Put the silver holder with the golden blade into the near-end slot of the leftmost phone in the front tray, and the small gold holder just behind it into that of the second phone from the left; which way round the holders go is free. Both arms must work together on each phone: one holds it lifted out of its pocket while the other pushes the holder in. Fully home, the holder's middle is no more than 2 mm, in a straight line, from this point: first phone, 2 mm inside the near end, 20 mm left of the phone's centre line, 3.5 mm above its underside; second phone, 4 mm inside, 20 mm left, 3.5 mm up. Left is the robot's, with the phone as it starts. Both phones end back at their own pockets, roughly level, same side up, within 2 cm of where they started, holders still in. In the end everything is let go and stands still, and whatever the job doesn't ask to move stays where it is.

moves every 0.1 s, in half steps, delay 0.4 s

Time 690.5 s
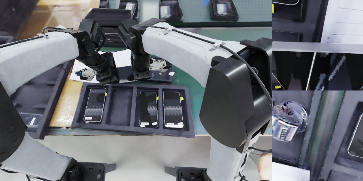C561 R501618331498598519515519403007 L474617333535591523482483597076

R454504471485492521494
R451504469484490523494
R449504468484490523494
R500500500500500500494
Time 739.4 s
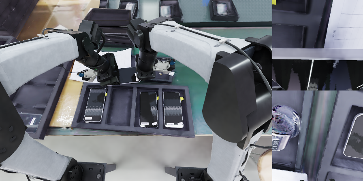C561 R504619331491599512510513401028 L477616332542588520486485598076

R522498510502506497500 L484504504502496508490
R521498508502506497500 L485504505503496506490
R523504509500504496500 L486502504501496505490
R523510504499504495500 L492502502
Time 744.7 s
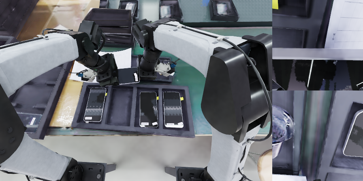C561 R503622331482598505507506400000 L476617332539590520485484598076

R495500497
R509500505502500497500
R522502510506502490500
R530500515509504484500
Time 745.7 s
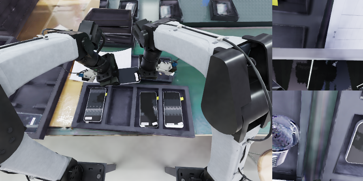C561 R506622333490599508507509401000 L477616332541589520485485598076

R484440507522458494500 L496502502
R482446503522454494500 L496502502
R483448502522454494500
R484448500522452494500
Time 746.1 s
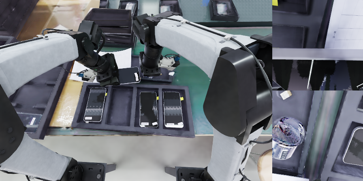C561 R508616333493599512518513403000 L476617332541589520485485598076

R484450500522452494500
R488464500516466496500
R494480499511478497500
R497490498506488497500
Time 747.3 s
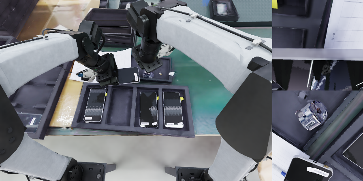C561 R504605332491597524552525418000 L476617332540589521485484598076

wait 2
R512494495499496497500 L501502494499516502490
R524492491499492495500 L504504489498532503490
R535486488498488492500 L506506485498546503490
R540486486497486489500 L508512482497556501490
R544488488497484489500 L509512480497560501490
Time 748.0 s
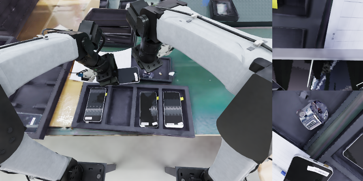C561 R505605332491597524553525419000 L476617332540589520485484598076

R549490491497484489500 L508510482500560500490
R552492491497486489500 L506510485502560501490
R550490490497484489500 L507510483502560501490
R548490489498484487500 L508512482500560500490
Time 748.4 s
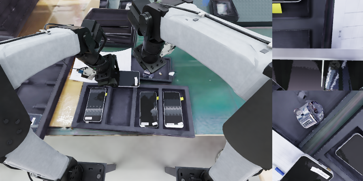C561 R508602329493597523560523424000 L477617328540591508507488599076

R547490490498484487500 L508512482500562500490
R549492491498484487500 L508512479500562500490
R550492490498484487500 L509512480502562501490
R550492490498484487500 L509514477502562504490
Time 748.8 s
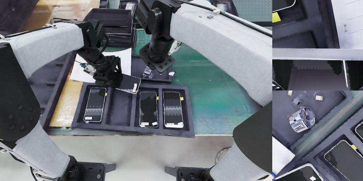C561 R514600327496597523568519429000 L477618327539592497533489594076

R551490488498484487500 L506516478502562504490
R550490490498484487500 L502516476501562505490
R550492490498486487500 L501516478500562504490
R548492489498484487500 L499516478500562507490
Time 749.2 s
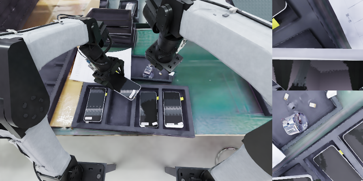C561 R520598325500597523575515435000 L478618324536592486558490581076

R549492487498484487500 L499518478500562507490
R549492487498484487500 L497518477500562507490
R549492487498484487500 L497518477500562507490
R548492489499484486500 L497516477500560507490
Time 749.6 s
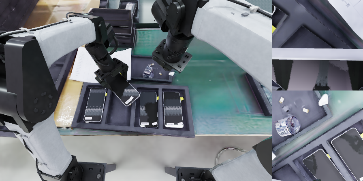C561 R526596323503597524581512442000 L479619321529593477578491562076

R548492489499484486500 L495516476500560507490
R537496492499488490500 L495514481499544506490
R535498492498490492500 L495516481497542505490
R533500491496490491500 L493516480496538507490
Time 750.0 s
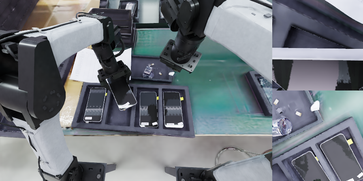C561 R532594321506596526586508450000 L480620318519594472592492538076

R532500493498492492500 L494518478496538507490
R526500494497494494500 L493516480495530504490
R525500496497496494500 L491518479494526506490
R525500496498496496500 L492520474494524506490
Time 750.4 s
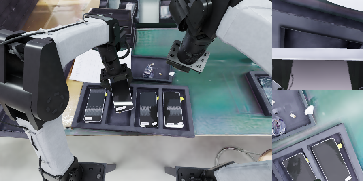C561 R536592320509596527590505456000 L480621317512595471598493519076

R527500493499496495500 L492524470493526508490
R527500493499494495500 L492526465492526507490
R524500495499496495500 L490522469494524506490
R519502499 L490518473494518506490
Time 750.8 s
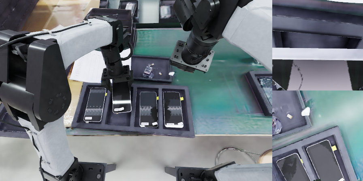C561 R539591319510595528592502460000 L481621316508596472600494508076

R515506502 L488514477494512506490
R512506503 L489510480493508505490
R512506503 L489510480493508505490
R511506502 L490510481494508503490
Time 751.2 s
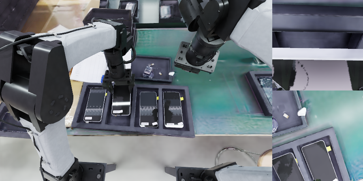C561 R541590318511595529593500463000 L481623314505595470600494499076

R511506502 L489510482495508504490
R508506502 L493508484495506504490
R504506500 L494502490
R502506501 L498500496
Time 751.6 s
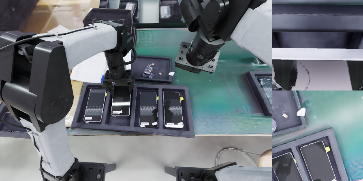C561 R542590318512595529593500463000 L481624313504595470600495498076

R500506500 L498500496
R500506500
R500506500
R500504500
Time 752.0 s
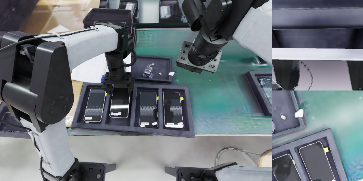C561 R543590318512595529593500462000 L480625312502595469600496495076

R500504500
R499504502
hold
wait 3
L500504500
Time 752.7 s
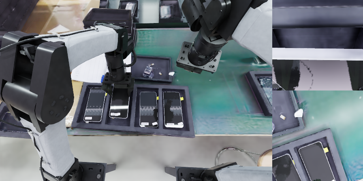C561 R543591318512595528593499462000 L480625312502595468600496495076

L500512500497500501490
L500516500496500502490
L501518503
L501524503495500501490
L501530503494500503490
L501532503494500503490
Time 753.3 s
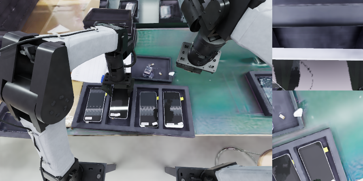C561 R543591318512595528593499462000 L480625311502595468600496495076

L501530503494500503490
L502530504
L502528504
L502528501494500503490
L500528493490500506490
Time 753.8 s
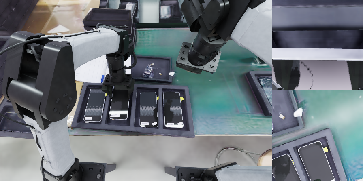C561 R543591318512595528593499462000 L480627311500594465600498495076

L500526493491500504490
L500522493493498505490
L500520493493498505490
L499526495496498502490
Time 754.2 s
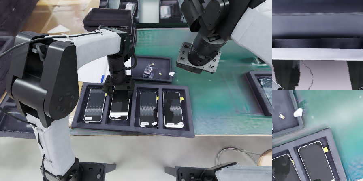C561 R543591318512595528593499462000 L480630310500593464600498495076

L499530497502498501490
L498534499503498502490
L497530498503498502490
L498530499503496502490
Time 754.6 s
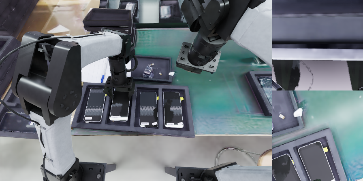C561 R543591318512595528593499462000 L480631310498593463600499494076

L500500500500500500490
L500500500500500500490
L502502504
L502502504
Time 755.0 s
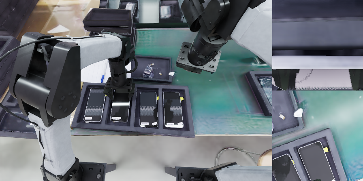C561 R543591318512595528593499462000 L480632310500594465600498494076

L502494504
L502486504504500498490
L503466511505498496490
L502446517505496496490
L505448524507496495490
L509462533513498494490
L508474523510498494490
L503480518507498495490
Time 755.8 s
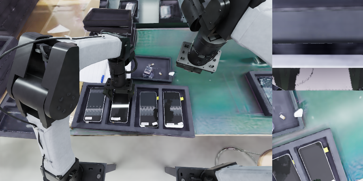C561 R543591318512595528593499462000 L479630308498592462600500494076

L505480519507498495490
L505480519510498494490
L504484516507498495490
L501488510505498496490
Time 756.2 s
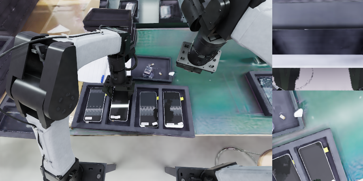C561 R543591318512595528593499462000 L480628309499593464600499494076

L500494507
hold
hold
hold
